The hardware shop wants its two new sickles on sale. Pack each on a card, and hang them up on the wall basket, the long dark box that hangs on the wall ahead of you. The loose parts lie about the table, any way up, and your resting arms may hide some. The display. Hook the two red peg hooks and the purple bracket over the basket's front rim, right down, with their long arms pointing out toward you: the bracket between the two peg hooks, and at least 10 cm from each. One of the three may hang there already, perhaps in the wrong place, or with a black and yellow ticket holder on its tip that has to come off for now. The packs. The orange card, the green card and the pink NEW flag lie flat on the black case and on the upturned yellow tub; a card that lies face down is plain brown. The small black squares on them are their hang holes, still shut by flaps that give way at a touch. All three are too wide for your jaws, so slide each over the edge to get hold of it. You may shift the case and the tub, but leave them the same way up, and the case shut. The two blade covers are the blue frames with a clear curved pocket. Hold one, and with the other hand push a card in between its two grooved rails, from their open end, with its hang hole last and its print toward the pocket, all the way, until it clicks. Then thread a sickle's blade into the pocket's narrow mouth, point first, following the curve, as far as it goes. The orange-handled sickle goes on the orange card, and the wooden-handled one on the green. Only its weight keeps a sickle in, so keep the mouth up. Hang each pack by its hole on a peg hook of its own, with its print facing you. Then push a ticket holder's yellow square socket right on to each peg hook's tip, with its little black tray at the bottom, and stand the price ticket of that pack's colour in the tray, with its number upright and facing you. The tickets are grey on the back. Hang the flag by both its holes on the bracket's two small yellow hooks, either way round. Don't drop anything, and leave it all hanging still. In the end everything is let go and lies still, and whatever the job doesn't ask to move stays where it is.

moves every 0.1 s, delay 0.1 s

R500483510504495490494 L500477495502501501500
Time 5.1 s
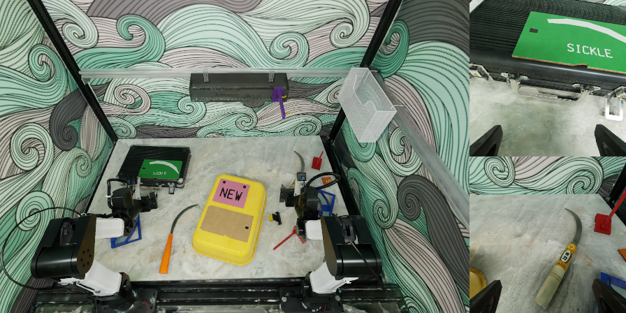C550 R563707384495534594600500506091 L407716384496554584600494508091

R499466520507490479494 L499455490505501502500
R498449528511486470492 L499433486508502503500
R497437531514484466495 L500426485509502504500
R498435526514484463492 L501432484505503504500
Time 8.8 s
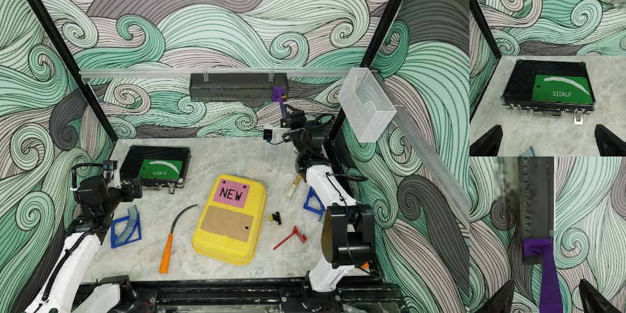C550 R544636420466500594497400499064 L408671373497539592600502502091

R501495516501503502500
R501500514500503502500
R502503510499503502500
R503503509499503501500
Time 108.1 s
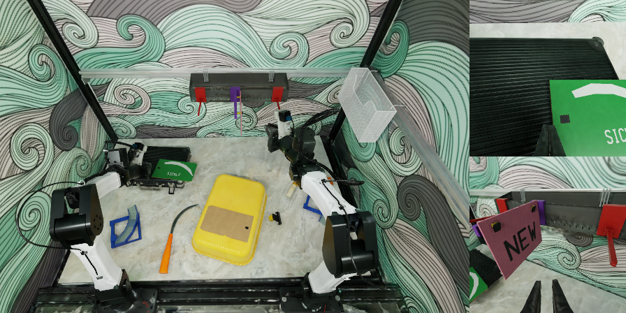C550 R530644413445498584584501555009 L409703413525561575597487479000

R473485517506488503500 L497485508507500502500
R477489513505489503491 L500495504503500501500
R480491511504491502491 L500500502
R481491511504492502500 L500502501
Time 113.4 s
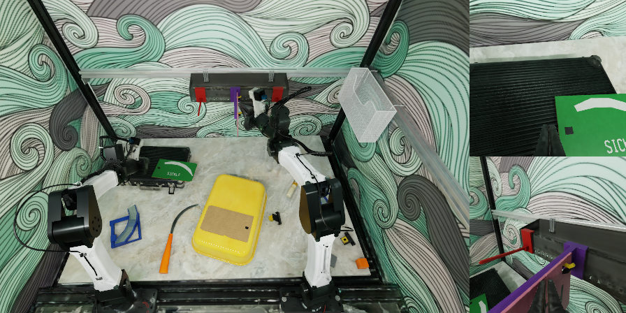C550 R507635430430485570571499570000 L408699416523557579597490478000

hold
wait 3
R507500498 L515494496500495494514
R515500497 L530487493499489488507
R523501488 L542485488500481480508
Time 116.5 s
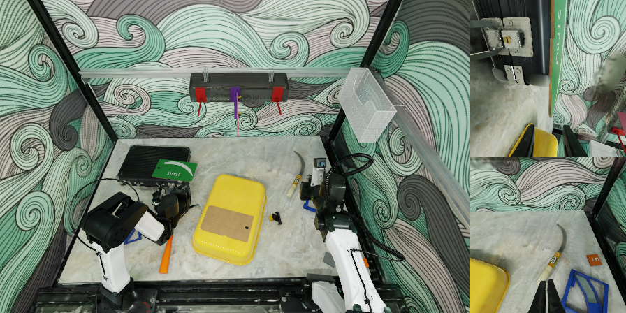C550 R568671371495538593600501506000 L447706392513526596504403526027

R501498500
hold
hold
hold
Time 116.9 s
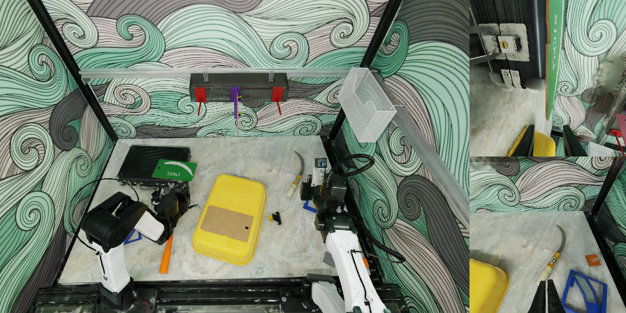C550 R568671371495537593600500505000 L446706392512526596504403526027

L502503508
L504506515
L504508515
L503514513
L502515510498501501500
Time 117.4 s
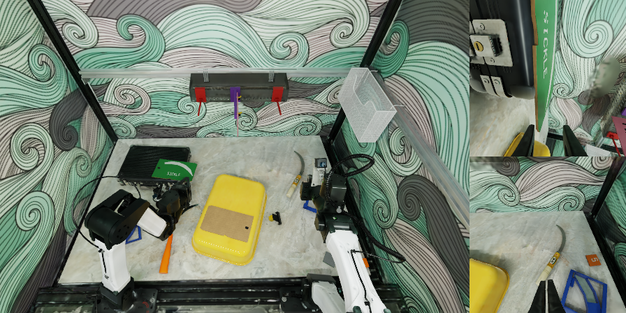C550 R568671371495537593600500505000 L447705397511523597503403523027

L503513510
L503512508498502502500
L504511507498502502500
L503512507498502502500
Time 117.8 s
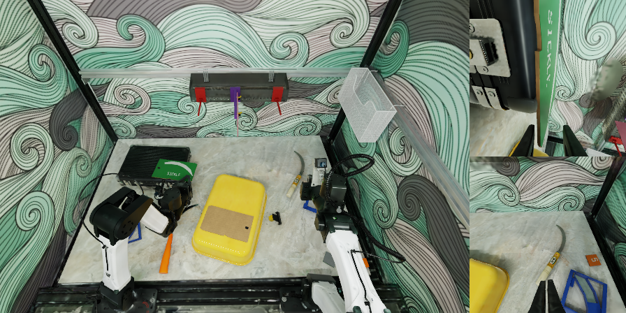C550 R568671371495537593600500505000 L447705400510522597502403522027

L503514507497502502500
L503515506496502502500
L502514503497502502500
L502515500496502503500
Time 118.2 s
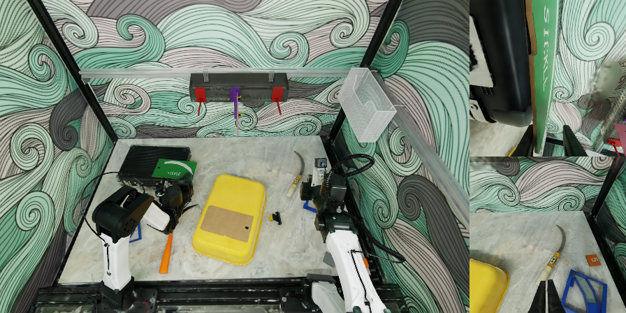C550 R568671371495537593600500505000 L447705403510521597501402521027

L502516498496502503500
L502514498496502503500
L501514498496502503500
L501514498496502503500
L501513498496502503500
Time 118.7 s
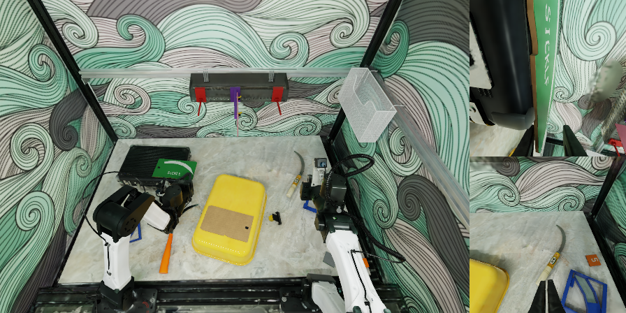C550 R568671371495537593600500505000 L448706403511523597502403523027

L501510499497502502500
L501505499
L500502499
hold
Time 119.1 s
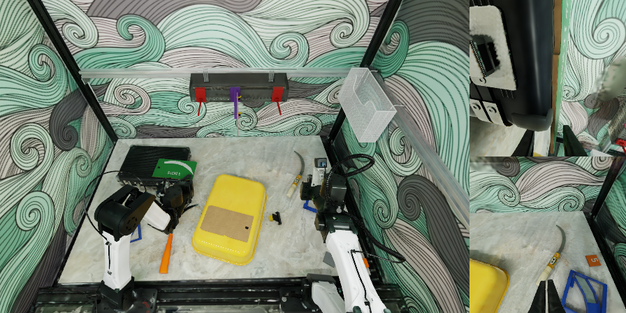C550 R568671371495537593600500505000 L448709403512525596504403525027

hold
hold
R487481501496499511514 L499500500500499500473
R473462502492498522509 L500500500500499500473
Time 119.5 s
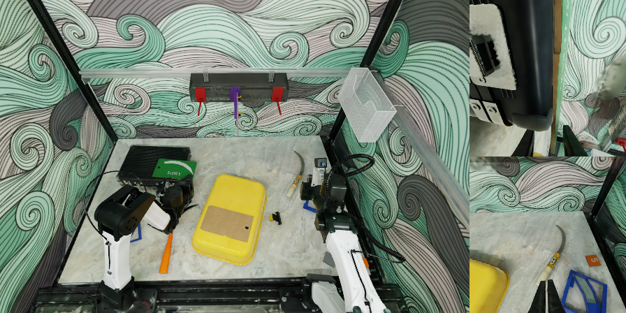C550 R568670371495538592600501505003 L448709403512525596504403525010

R462445497489498531511 L500500500500499500490
R455446489485498537500 L499512496495500501500
R452464478477498539507 L498514495494500501500
R451477472471499540504 L499514495494500501500
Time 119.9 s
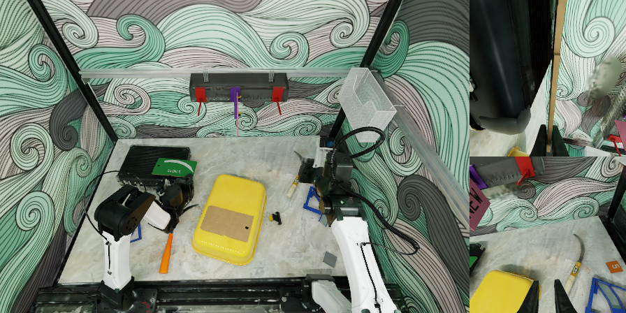C550 R558646372482537591595530507015 L449705404513520597503402520004

R445491473469498539506 L499498495502500500497
R441498475468498539500 L500480494511500499497
R436504478467499537500 L503468493517501501497
R434504480466499536500 L505456496522501504497
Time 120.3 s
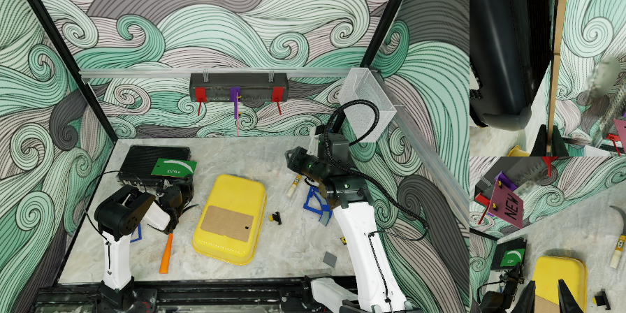C550 R540640368463547580578563499021 L448705402513518597504402518004

R455505483474501525500 L513451498524503514497
R477506486483502516500 L522446498526504523497
R493506489489502508500 L528445497527505530497
R497504491493501504500 L529443497527505534497
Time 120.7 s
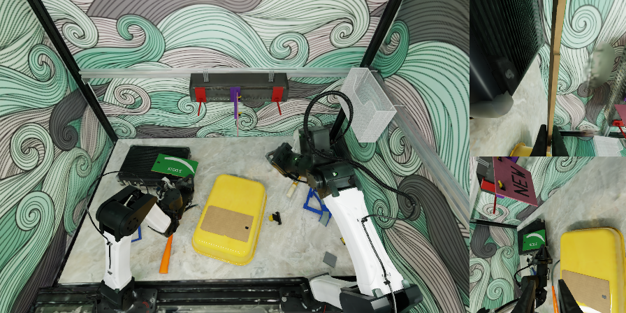C550 R529640365453553571564575486021 L454702400516513598526404509003

R497503492495500502500 L528439498529504535497
R497502493496500502500 L527434498530503535497
R498500495 L528432497531503535497
R499499497 L528431496531502535498
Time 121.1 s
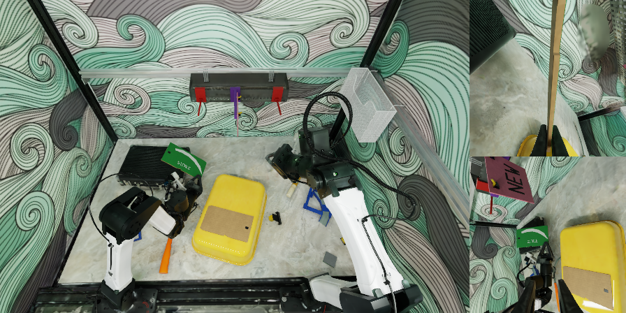C550 R529641364453555569563576482021 L464697397521507598561421493003

R499498498 L527434496531502535497
L527436495530501535497
L527438496530501535497
L528438496530501535497
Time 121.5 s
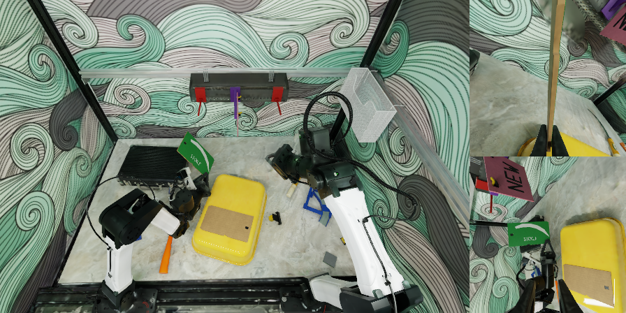C550 R528641363453555569562576482021 L475692395526501596585453477003

L528438496530501534498
L528439496529501534498
L529440497529501534498
L530440497530501534498
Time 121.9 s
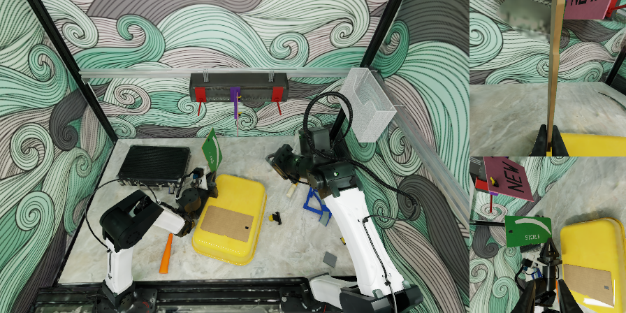C550 R528641363453555569562576482021 L485689393533497594594494467003

L530441496530501533498
L529441495530501533498
L529441493531501532498
L529439493531501531498
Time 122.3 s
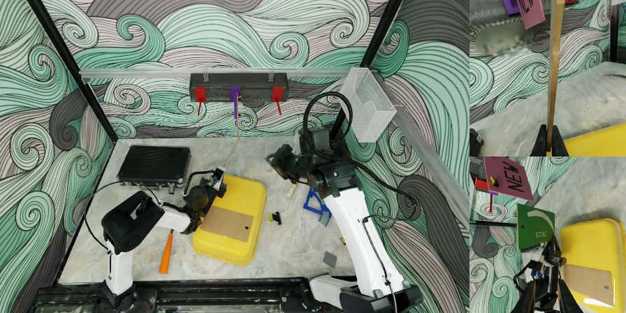C550 R528641363453555569562576482021 L494687392540496592586537465003

L529437492532501530498
L529436491533501530498
L519441493527501519498
L510446495521500508498
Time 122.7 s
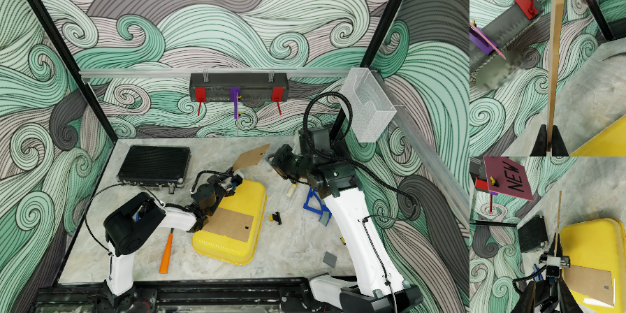C550 R528641363453555569562576482021 L503685390546495589564571471003

L502450497516499498498
L501448498515500493498
L501446498514500490498
L501446497513500489498
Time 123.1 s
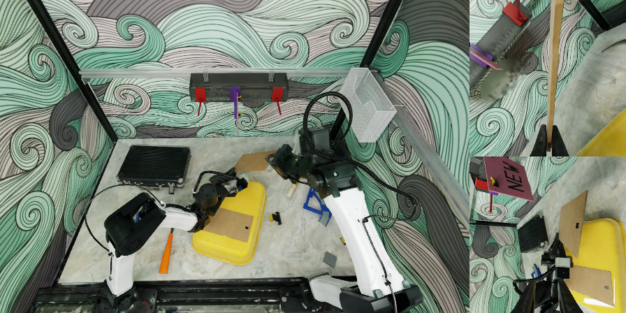C550 R528641363453555569562576482021 L503686390546496588557578473003

L501449497512500489498
L500458497511500489498
L500472498508500492498
L499487499504500495498
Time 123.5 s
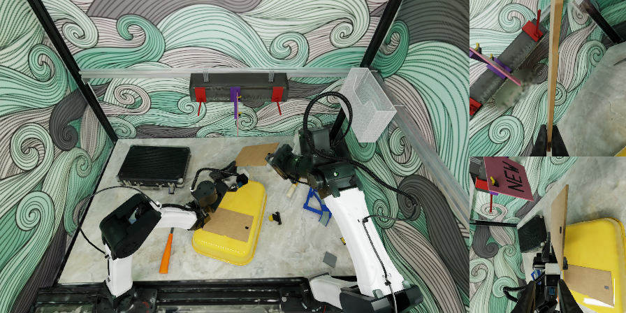C550 R528641363453555569562576482021 L504674390546486588562576479003

L499496499502500497498
hold
hold
L500504500
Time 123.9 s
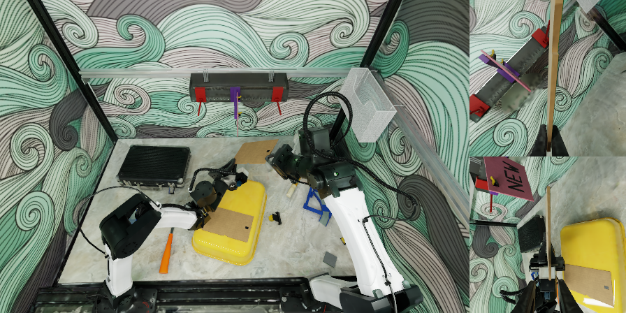C550 R528641363453555569562576482021 L504670389545480587565574483003

L501506500
L501507501
L501507501
L501506501
L501506501
L501506500
L501506501
L501506501
L501506500
L500506501
L500505500
L500504500
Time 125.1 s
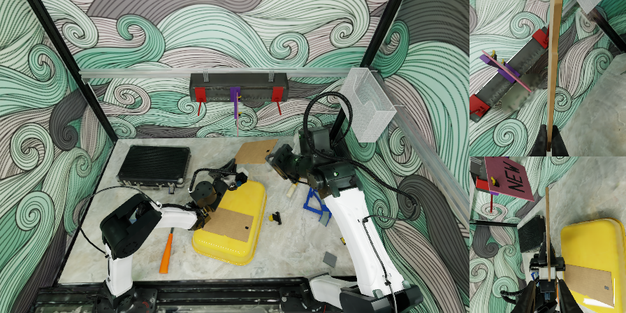C550 R528641363453555569562576482021 L504671389545481587565574482003

L500503500
L500502500
hold
hold
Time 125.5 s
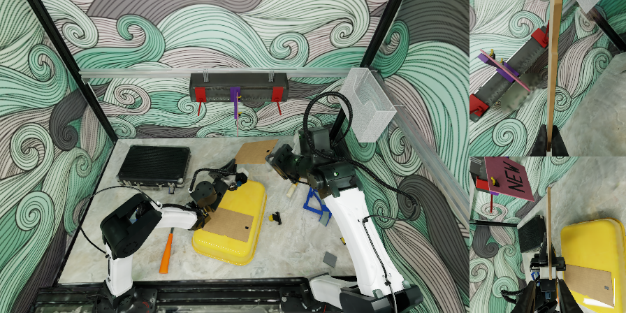C550 R528641363453555569562576482021 L504671389546481587565574482003

R496507505501500499500
R494512509
R494514510
R496518511
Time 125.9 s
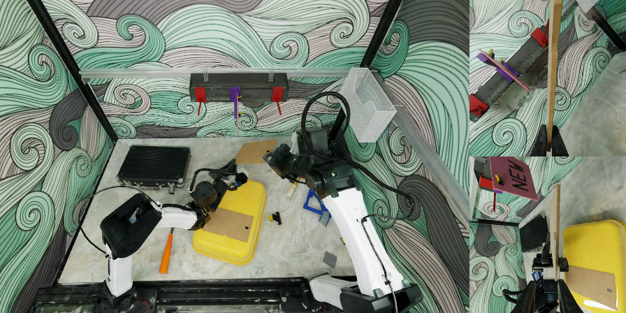C550 R526641364451553569562577485021 L504672389546481587565574482003

R496517512
R495518512
R496518512497502499500
R497518511497502499500
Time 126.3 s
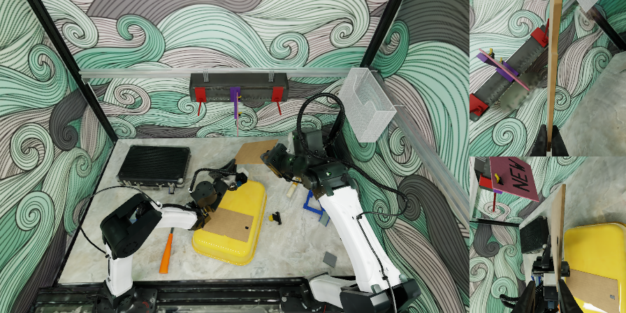C550 R525643367452552570563576487021 L503672390544482588565574482003

R496519510497502499500
R495520510496502500500 L502498498
R495520510496501500500 L502497498
R496520509495501500500 L503496497
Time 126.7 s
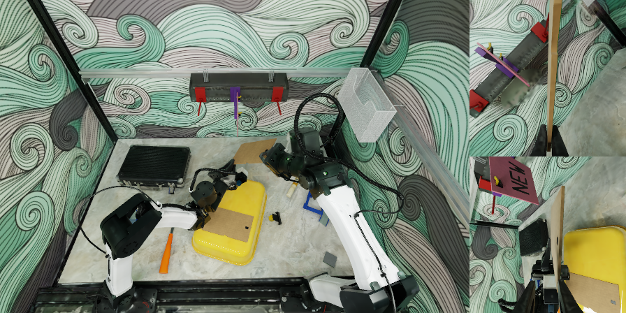C550 R524643368453552571564576487021 L502673391543483589565574482003

R496519508495501500500 L504495497502503500498
R497518506496501500500 L505494496502503499498
R497517506496501500500 L505494496502503499498
R497517506496501500500 L505494496502503499498
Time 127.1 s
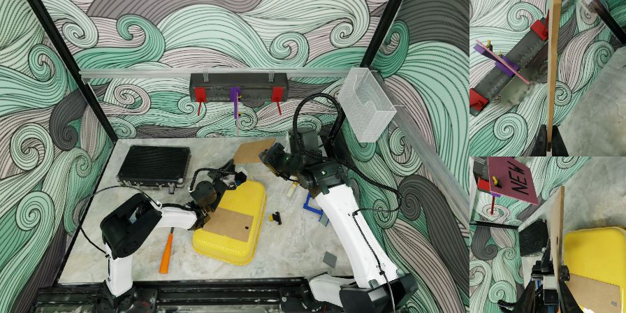C550 R524644369453552571564576487021 L502674391543484589565574482003

R497517505495501500500 L505494496502503499498
R497516504495500500500 L505493496502503499498
R497514503496500500500 L506492495502503499498
R498512502496500500500 L506490495503503498498
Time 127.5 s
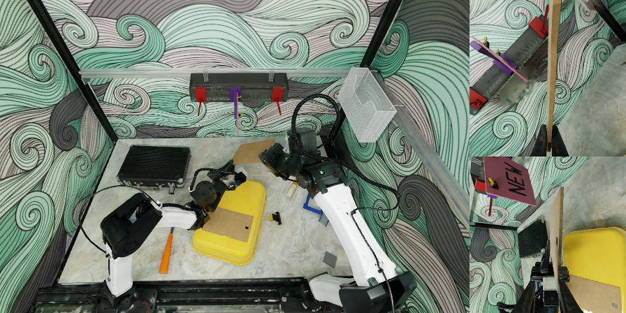C550 R524645370454552572563576485021 L502675391543485589564575482003

R498512502496500500500 L506490495503503498498
R497511502496499500500 L506489495503503498498
R497511502497499500500 L506489495503503498498
R500507500 L506489495503503498498
R502503499498500500500 L505490495503503498498
R504499496499500500508 L505489495503503498498
R506496493499500500508 L505490495503503498498
R507496490498500500508 L505490496503502498498
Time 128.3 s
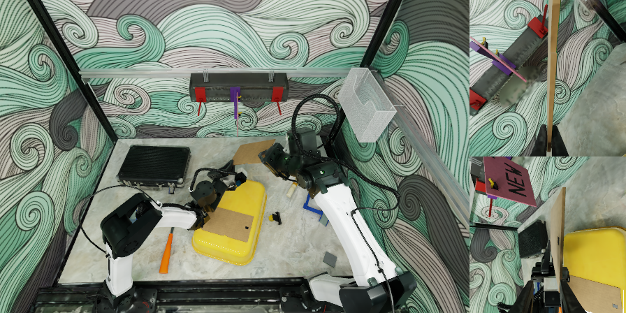C550 R524645369454552572563576486028 L502675391544485589563575481003

R508497489 L503490497502501497498
R508498489497499499500 L501491499
R509499490496500499500 L499493501
R508500491496500499500 L496494502
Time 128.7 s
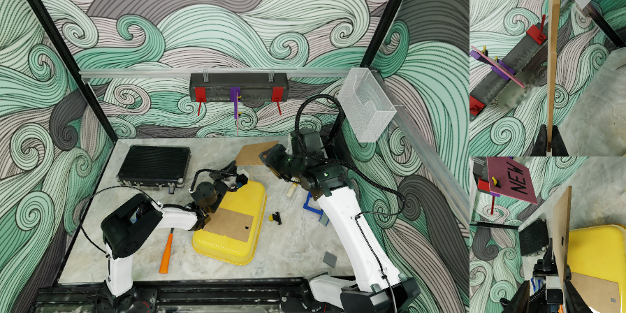C550 R525643367453552571563576485032 L504674389547483587563575480003

R508501493497500499500 L495495503
R507502494 L495497504
R507503495 L494497505
R506503495 L494497505
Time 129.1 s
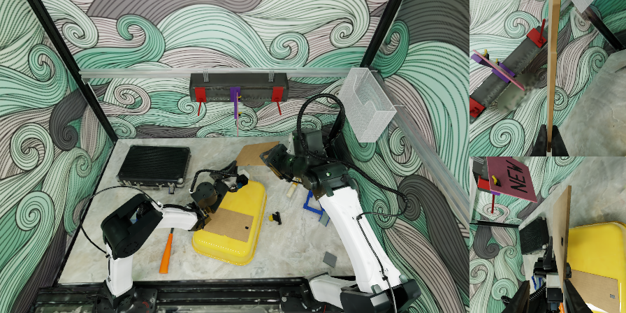C550 R525643366452553570562577485032 L505673389547483586564575480003

R506502495 L494497504
R506503495 L495497504
R505502495 L495498504
R504501495 L494501505499497500498
R502498497 L492513507496496503498
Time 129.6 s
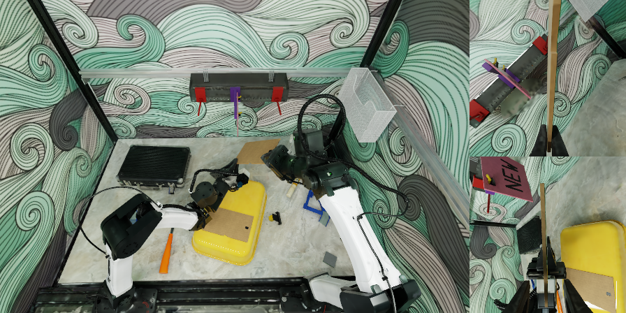C550 R527644365453556569563575482032 L506667388547476585567572483003

R501496499 L493521508495496505498
R501496499 L494521507494496505498
R501495499 L496520505495497505498
R500495500 L497519504496498505498
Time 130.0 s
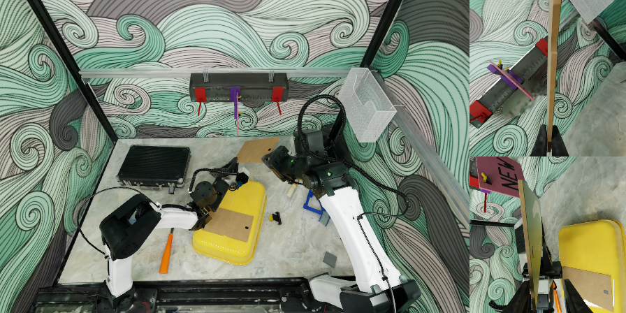C550 R527645365454556569564575482032 L505668388547478586567572482003

R500495500 L497515503497499504498
R500496500 L498513502498499503498
R499497501 L499510501498499502498
R499498501 L500507500
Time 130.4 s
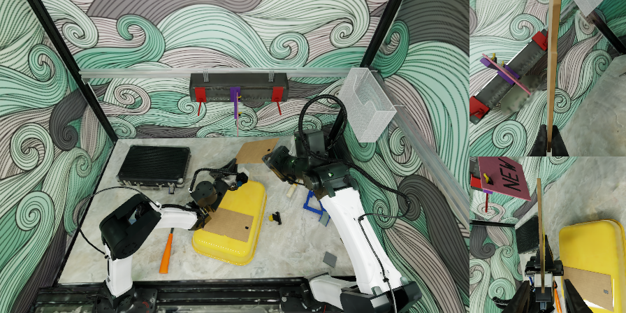C550 R527644365454555569564575482032 L505670389546480587565573482003

R499498501 L501505500
R499498501 L501504500
R499499501 L501504500
L501503500
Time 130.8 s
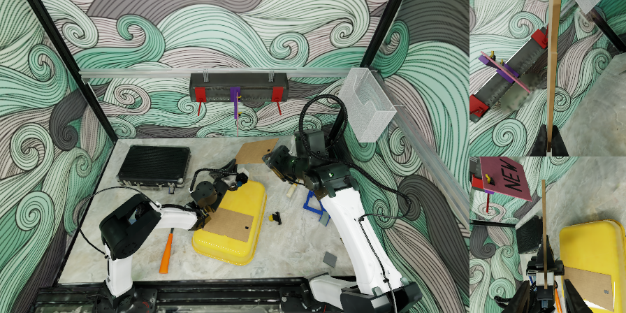C550 R527644365454555569564575483032 L504671389546481587565574482003

L501503500
hold
hold
hold
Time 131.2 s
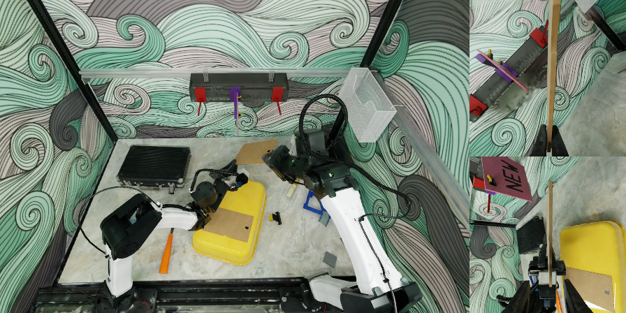C550 R527643365453555570563576483032 L504672389546482587565574481003

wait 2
R502502503
R504503505498500499500
R504504508
R503506509
R499510509497498499500
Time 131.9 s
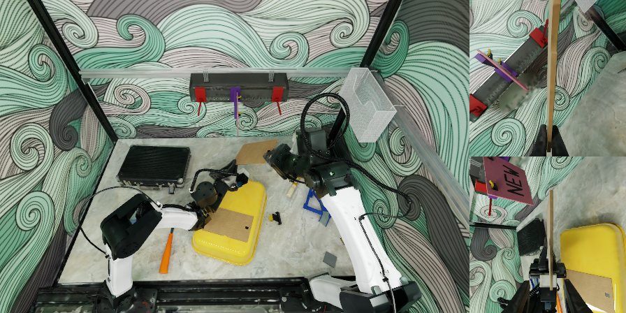C550 R528643367455554571563575483032 L504672389546482587565574481003

R495511508498497499500
R495509507498497499500
R494508507
R494510507
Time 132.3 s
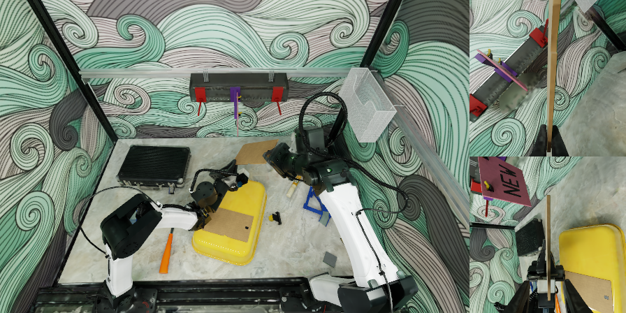C550 R528644368454555570564575482032 L504672389546482587565574481003

R494509507
R494511507
R493513507
R493514507
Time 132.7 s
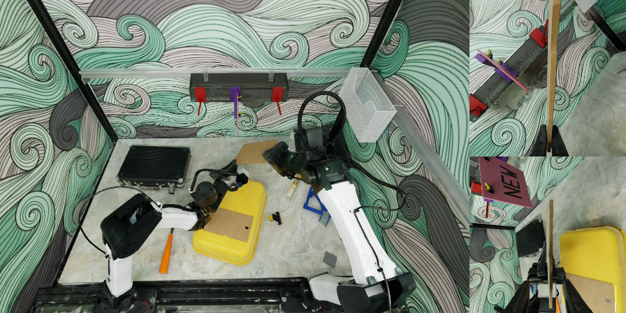C550 R527644370454554570564575484032 L504672389546482587565574481003

R495514506
R496513504497500499500
R497512503497500499500
R497512502497500499500
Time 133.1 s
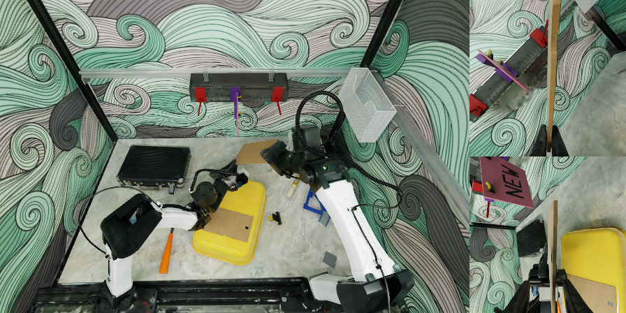C550 R526645371453554570564575485032 L504672389546482587565574481003

R498512502497500500500
R499511502497500500500
R499508502
R499503501
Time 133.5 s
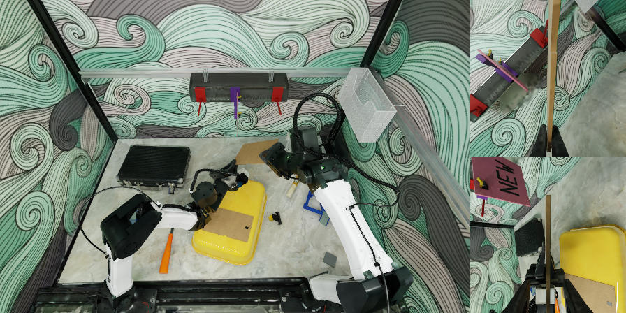C550 R526648371453556569564575483032 L504672389546482587565574481003

hold
hold
hold
R500500499500500500468
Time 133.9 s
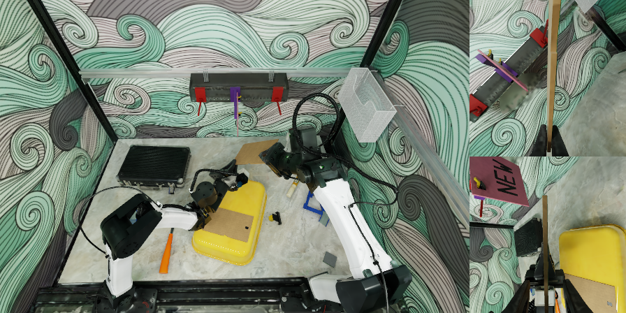C550 R526648371453556569564575483032 L504672389546482587565574481003

R500500499500500500468
R500500499500500500488
R502502498
R502502498
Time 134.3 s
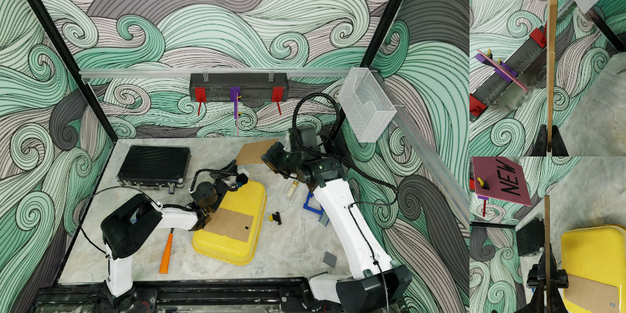C550 R525647372452555569563576483003 L505672389546482587565573481003

R503502498
R503502498
R502502498
R502502498
R502502498
R502502498 L500499500500500501519
R502502498 L500499500500500501519
R502502498 L500499500500500500514
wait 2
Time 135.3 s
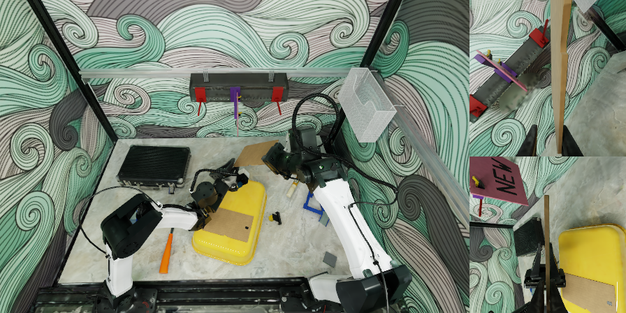C550 R525648371453556568564575482003 L505672389546482587564574481021

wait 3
L491503484
L483506468
R499498500 L464511464491495497500
R499495502 L455503468486490492500
R499494503 L445500478479484487507
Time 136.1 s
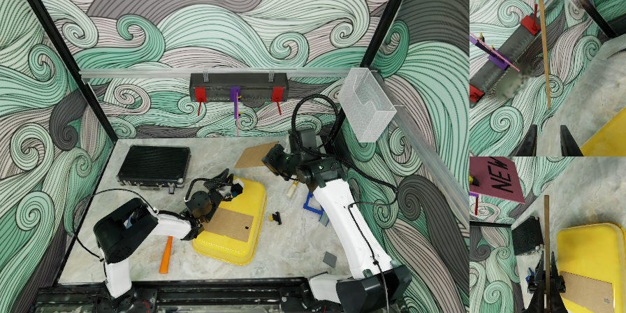C550 R526649370454558567565574481003 L495679380543491590563574477021

R499495503 L438510486472480486507
R498495503 L436527488466478488508
R498495503 L434541488462478489500
R498495502 L431549488460477491506
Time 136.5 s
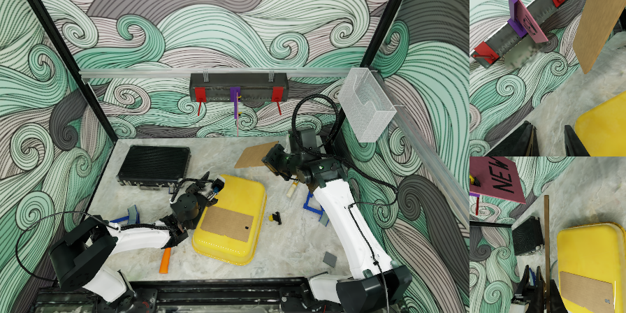C550 R526649371454557568565574482003 L478676375526508596578557474031

R499496502 L429554485458477492500
R499497501 L430554481457478492507
R500498501 L432549479458478491505
L435542477459479490506
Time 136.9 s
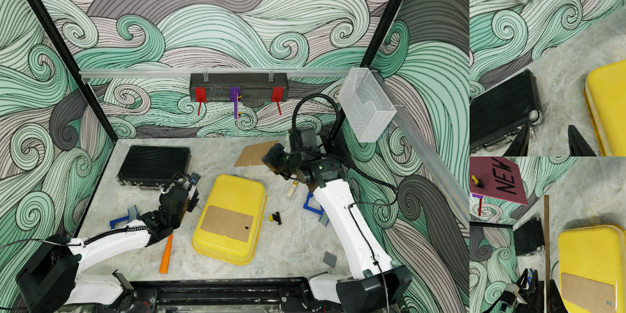C550 R525648371453556568564575483003 L455689374505543590588540476039

L438537475460479489500
L439536473460480488507
L442535471460481488505
L444534469461481487507
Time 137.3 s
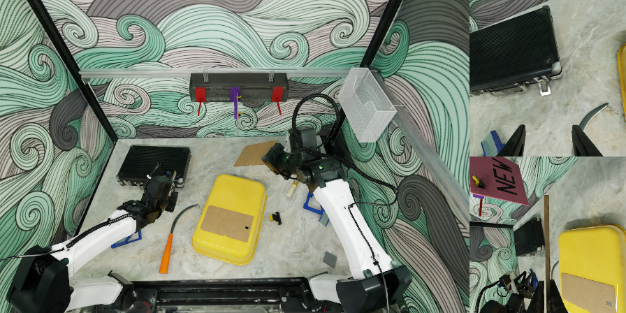C550 R525648371453556568564575483003 L433698371491572569597523488047

L447535469460482487500
L448536468460483486506
L449533468460483486500
L451529467461484486506
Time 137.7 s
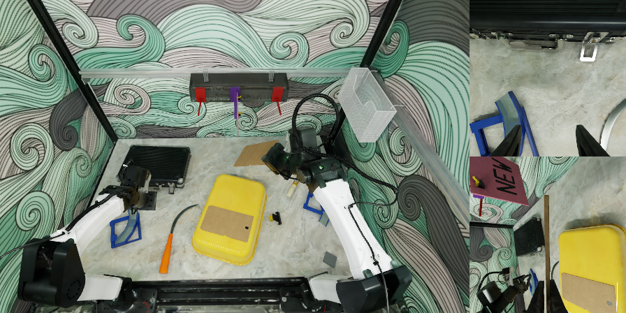C550 R525648371453556568564575483003 L411709366488592536599510508054

L452527467462485486505
L472517472472491489500
L492508477482497492500
L507500482490502495500
